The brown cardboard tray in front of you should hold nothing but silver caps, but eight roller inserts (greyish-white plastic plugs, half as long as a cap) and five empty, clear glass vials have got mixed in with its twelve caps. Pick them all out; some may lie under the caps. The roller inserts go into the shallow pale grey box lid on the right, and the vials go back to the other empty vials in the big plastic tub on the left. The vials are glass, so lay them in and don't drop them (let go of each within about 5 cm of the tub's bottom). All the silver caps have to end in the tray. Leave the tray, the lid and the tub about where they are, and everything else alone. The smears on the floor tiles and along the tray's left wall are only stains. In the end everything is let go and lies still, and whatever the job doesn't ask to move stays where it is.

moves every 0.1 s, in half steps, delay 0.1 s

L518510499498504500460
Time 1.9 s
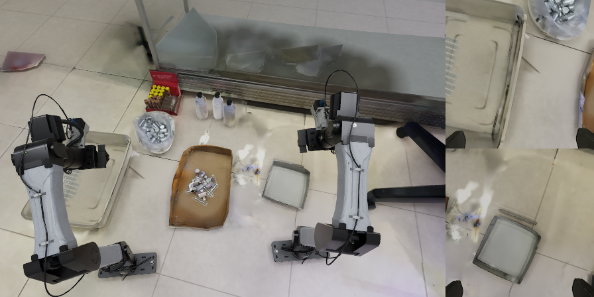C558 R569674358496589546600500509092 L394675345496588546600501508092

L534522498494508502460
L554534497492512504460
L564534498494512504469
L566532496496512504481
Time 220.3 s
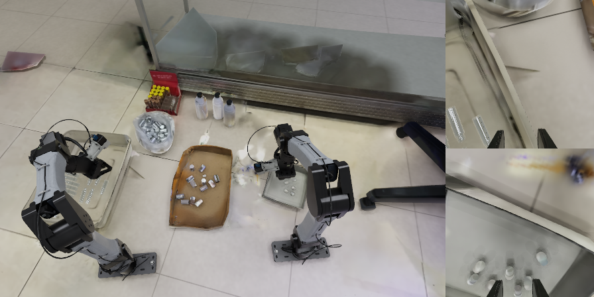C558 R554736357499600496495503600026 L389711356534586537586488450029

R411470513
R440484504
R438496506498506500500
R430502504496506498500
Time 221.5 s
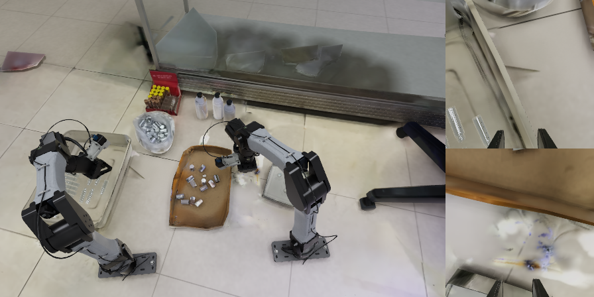C558 R517728361497600502487498599026 L389711356534586537586488450029

R412502505
R434506502
R436506502498504498491
R430504504498504498491
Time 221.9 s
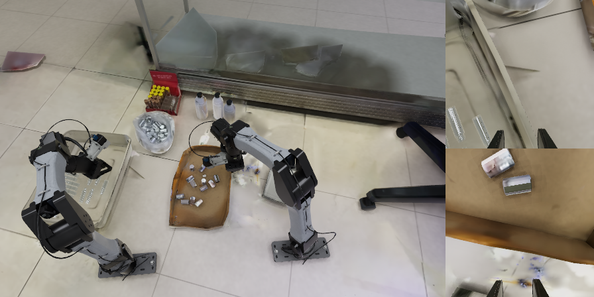C558 R505727362497600502486498599024 L389711356534586537586488450029

R412506505498502498495
R432508500
R434514500498502498500
R430516502
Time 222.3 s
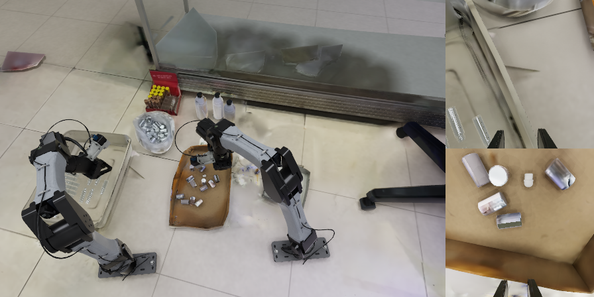C558 R493727363497600501485498599018 L389711356534586537586488450029

R412520503498500498500
R434522496
R450536497
R462542498
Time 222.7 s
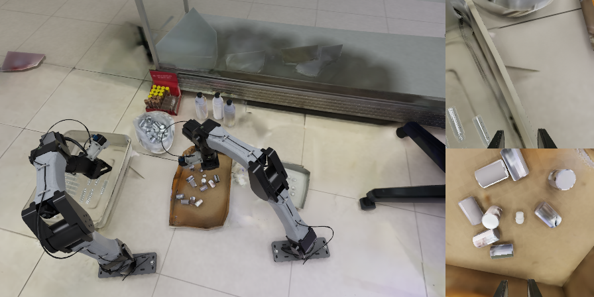C558 R483729364497600502483498598018 L389711356534586537586488450029

R462548498
R462548496498502498500
R468536496
R476530499
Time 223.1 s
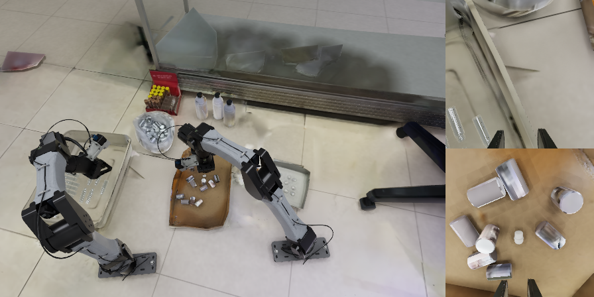C558 R478735364498600500483499599018 L389711356534586537586488450029

R480528499
R482532499
R486534495
R491532491
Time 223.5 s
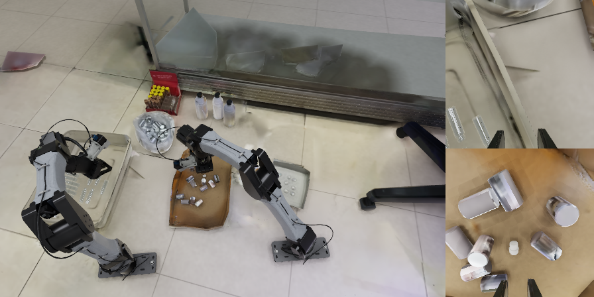C558 R476737365496600502483498599018 L389711356534586537586488450029

R493534490496500494500
R495538488496500494500
R495540488496500494500
R497538488496502494500
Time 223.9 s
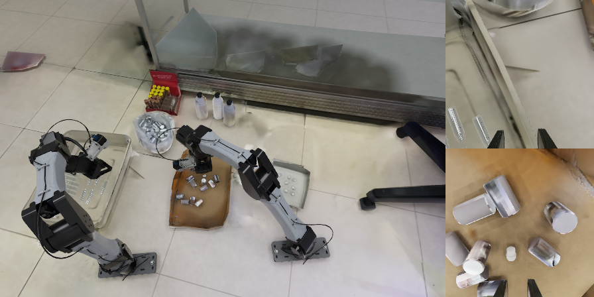C558 R475738366496600502483497598018 L389711356534586537586488450029

R501538486495502492500
R501536486495502492500
R501534486494502494500
R501530486494502494500
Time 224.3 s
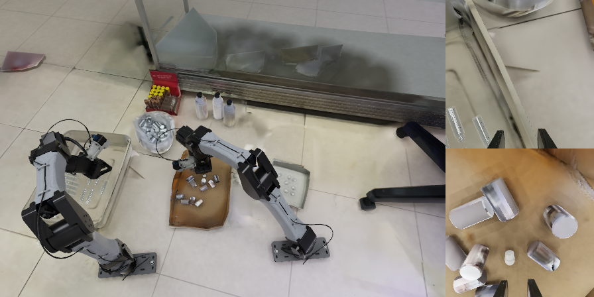C558 R475739366496600502483497598018 L389711356534586537586488450029

R501530486494502494500
R501526488496502494500
R503518490
R502506496
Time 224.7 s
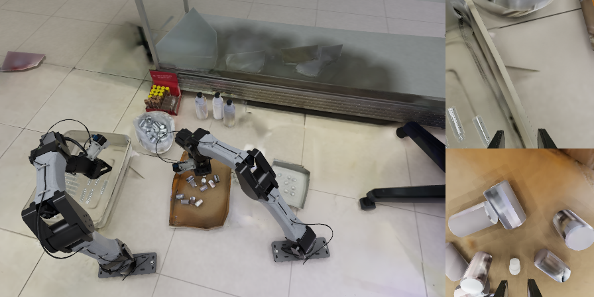C558 R475742364498600500483499599018 L389711356534586537586488450029

hold
R500498504
hold
R500498504
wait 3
R502508500500498500500
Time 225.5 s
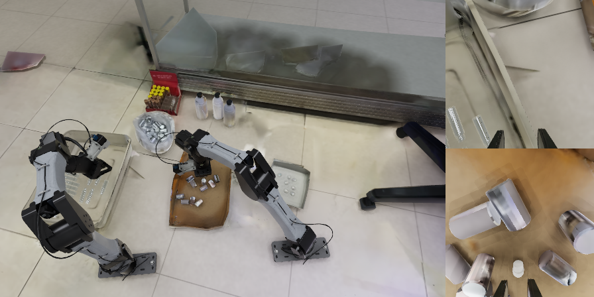C558 R475743364499600500484500599018 L389711356534586537586488450029

R504516496498498498500
R506524494
R508526495
R506526496
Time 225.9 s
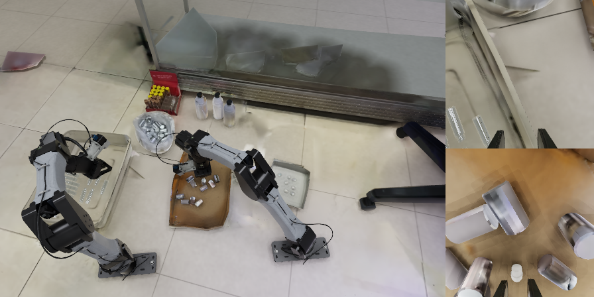C558 R475744364499600501484499599018 L389711356534586537586488450029

R504524498498500500500
R502518498
R504516498
R502510498
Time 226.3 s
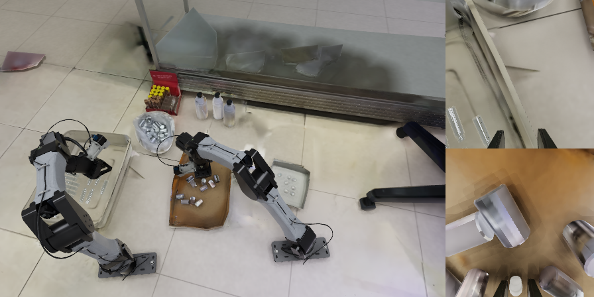C558 R475747364498600501484499599018 L389711356534586537586488450029

R502508498
R502506498
hold
hold
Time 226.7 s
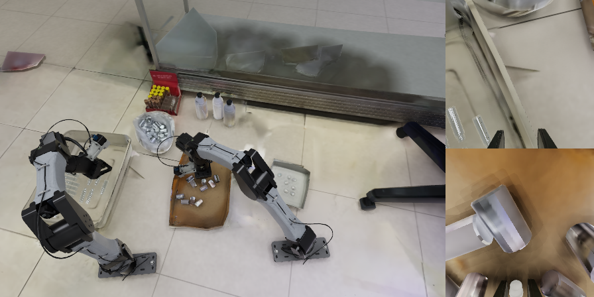C558 R475748364499600500484499599018 L389711356534586537586488450029

hold
R502502498500498500488
R502502498500498500488
hold
hold
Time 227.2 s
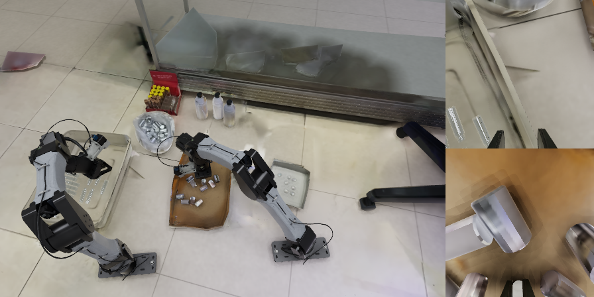C558 R475748364499600500484499599009 L389711356534586537586488450029

hold
R502500498
hold
R504482498
R504462498
R508422498
R510380503
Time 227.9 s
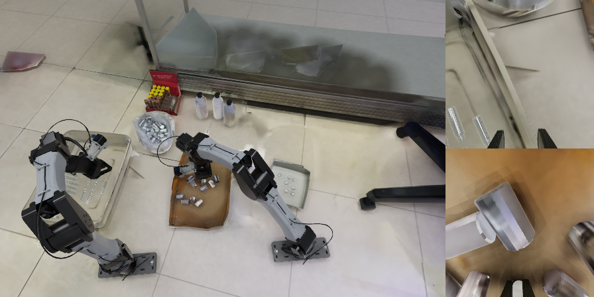C558 R476747363501600498483502599009 L389711356534586537586488450029

R517372513509500511500
R537382512511500515500
R542408509509500513500
R536434508507500508500
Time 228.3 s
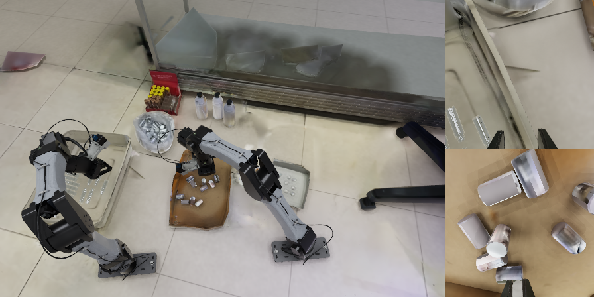C558 R481735361502600498483503598009 L389711356534586537586488450029

R522458503506500506500
R516466501504500504500
R510462505506500506500
R503456510507500508500
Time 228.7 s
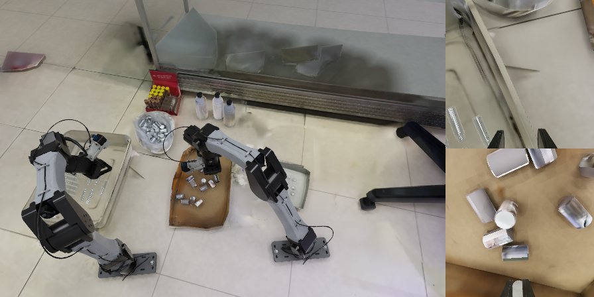C558 R486734361503600497483504598009 L389711356534586537586488450029

R501456510507500508500
R499458510507502508500
R497458510507502508500
R499458510507502508500
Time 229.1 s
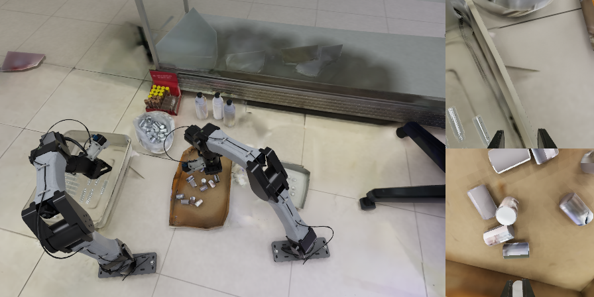C558 R486733361503600497482504598009 L389711356534586537586488450029

R497462510507502508500
R498476506504500506500
R498490504
R496498502
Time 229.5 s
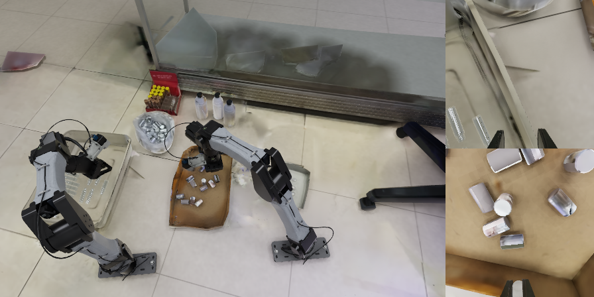C558 R487728362499600500483500599009 L389711356534586537586488450029

R496500502
R496498502
R496500500
hold
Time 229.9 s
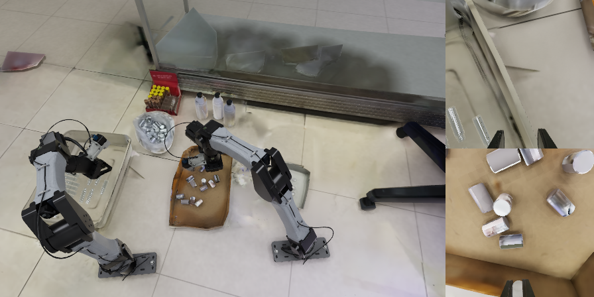C558 R486728362499600500483500598009 L389711356534586537586488450029

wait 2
R518500497500506498500
R538498494500512498500
R567496490500522498500
R583492487500528500500
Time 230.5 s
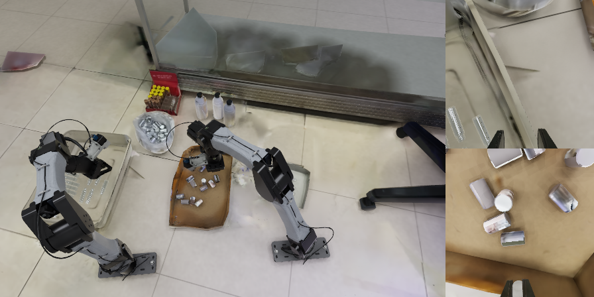C558 R489728362499600499485500599009 L389711356534586537586488450029

R587492485500532500500
R587496483500532500500
R587502481500532498500
R587504479498532498500
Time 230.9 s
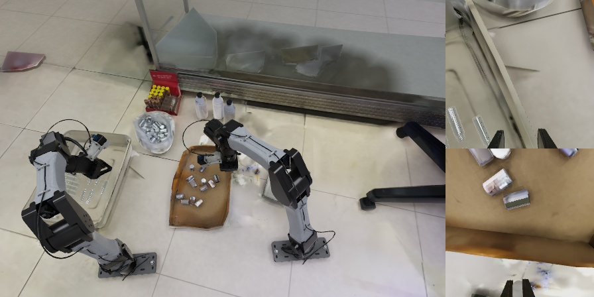C558 R501726361498600501497499600009 L389711356534586537586488450029

R589506481498534498500
R591508482498534498500
R589510481498532498500
R589510479498532498500
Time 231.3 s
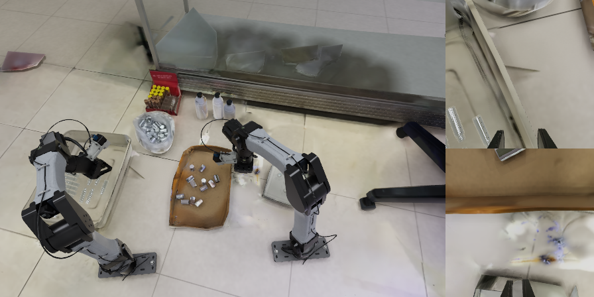C558 R517725358498600501515500599009 L389711356534587537586488450029

R589510479498532498500
R587510479498532498500
R587514479498532498500
R587516479498532498500
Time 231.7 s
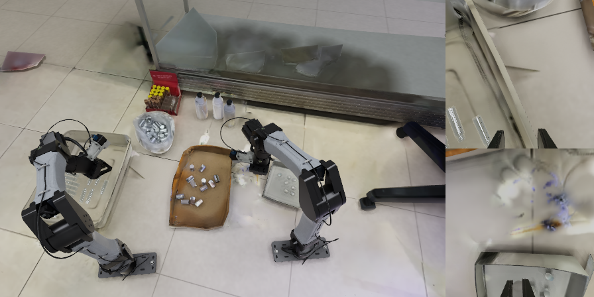C558 R532725357498600501531499595009 L389711356534587537586488450029

R586518477498530498500
R579534479498530498500
R573552480498530498500
R567562478494528498500
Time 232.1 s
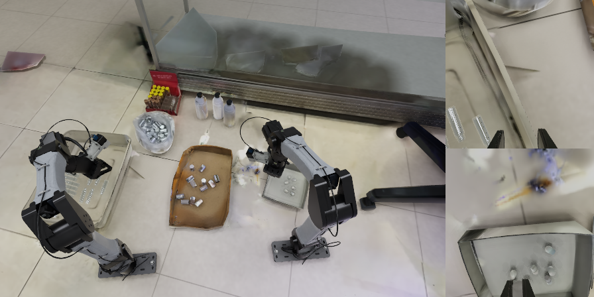C558 R546727355498600503547498588009 L389711356534587537586488450029

R550576477492528498500
R531586480494530500500
R517574477494524500500
R512564473490522497500
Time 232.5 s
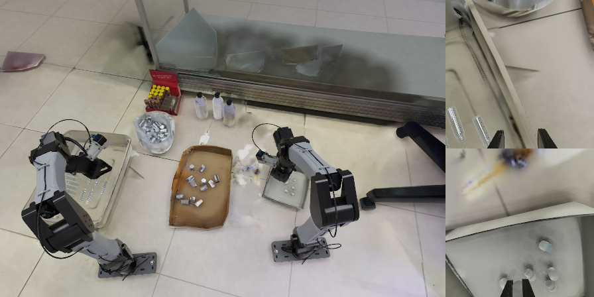C558 R552735356498600505557497582009 L389711356534587537586488450029

R505560476488520497500
R505548478488516497500
R505538476488510497500
R505528478490508497518
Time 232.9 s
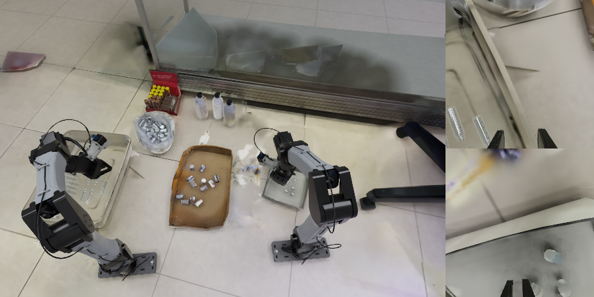C558 R553741355498600504563498577009 L389711356534587537586488450029

R505526478492506498518
R505504478492506498511
R505480476490506497500
R503432482494504498500
